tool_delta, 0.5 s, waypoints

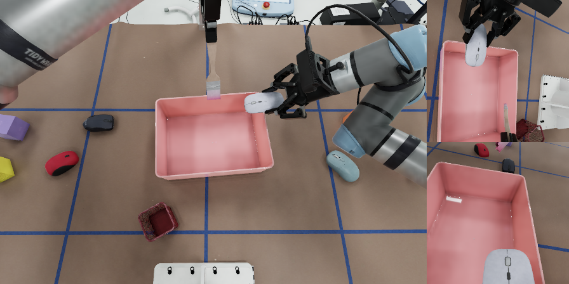R 154 527 312, -67 74 7, -10 -18 98, 56. L -1 329 343, 5 85 -52, 11 -52 -85, 6. Camera 684, 1 94 34, 100 -1 0

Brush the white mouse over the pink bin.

R398519437510476522460 L500500500501500500494
